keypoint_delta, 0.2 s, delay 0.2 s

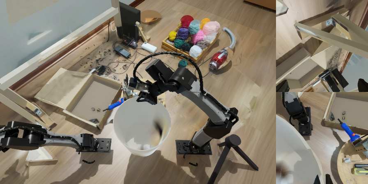R -1 608 318, -66 75 -4, 8 12 99, 8. L -701 783 206, -6 77 64, -62 -53 57, 93. Camera 1076, -1 86 51, 100 1 0

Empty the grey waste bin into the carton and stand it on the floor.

R503509499496496510494493495 L500500500500500500500500500
